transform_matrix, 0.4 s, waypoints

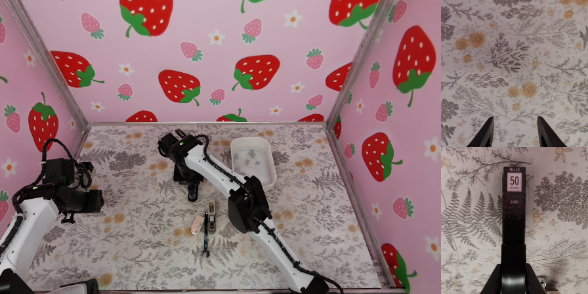R 389 44 74, 18 -1 -98, -2 -100 1, 26. L 272 344 141, 41 0 -91, 0 -100 0, 49. Camera -121 -59 885, 64 0 -77, -1 -100 0
right matrix: 0.984 -0.016 0.179 0.389 -0.014 -1.000 -0.014 0.044 0.180 0.011 -0.984 0.074; gripper: 0.026
left matrix: 0.913 0.004 0.407 0.272 0.005 -1.000 0.000 0.344 0.407 0.002 -0.913 0.141; gripper: 0.049

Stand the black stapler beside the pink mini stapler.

right matrix: 0.983 -0.034 0.179 0.345 -0.039 -0.999 0.021 0.082 0.179 -0.028 -0.984 0.075; gripper: 0.024
left matrix: 0.913 0.003 0.407 0.272 0.004 -1.000 -0.001 0.344 0.407 0.002 -0.913 0.141; gripper: 0.050
